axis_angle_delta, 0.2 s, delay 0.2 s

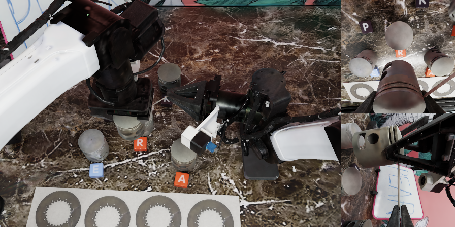R 348 10 155, 22 97 -1, 13 -1 99, 2. L 297 97 161, 0 -2 -100, -10 -100 2, 57. Camera 5 0 713, 48 2 -88, 1 -100 -2

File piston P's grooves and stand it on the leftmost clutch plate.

right position: 0.7 -0.6 -0.1; rotation: -0.22 -0.93 -0.28 6.7; gripper: 0.0
left position: -0.5 0.4 -0.1; rotation: 0.03 0.00 -1.00 44.1; gripper: 1.7
